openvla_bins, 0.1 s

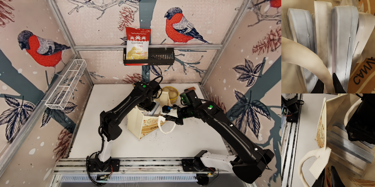R 144 143 673, -69 36 63, 4 -85 52, 12. L 48 107 792, 11 54 83, 80 45 -40, 14. Camera 887, -1 -64 -77

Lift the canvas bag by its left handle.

128 128 128 128 129 129 9 128 128 128 128 128 128 18
